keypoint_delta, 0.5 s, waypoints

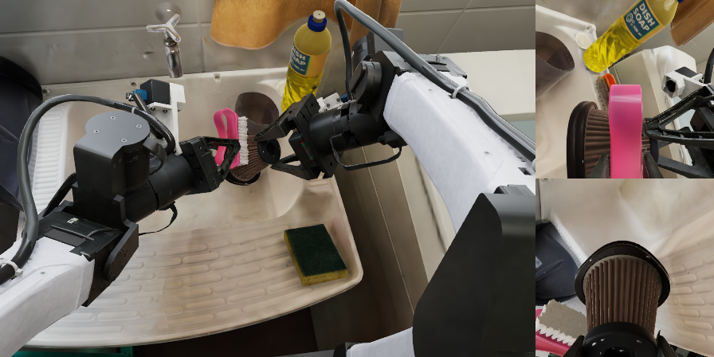R 52 468 296, -69 71 13, 58 65 -49, 46. L -13 454 287, 65 35 68, 64 -73 -23, 22. Camera 870, 9 88 47, 99 -10 0

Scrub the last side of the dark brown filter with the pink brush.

R501500500524528478471470522 L521489498486515505514483496
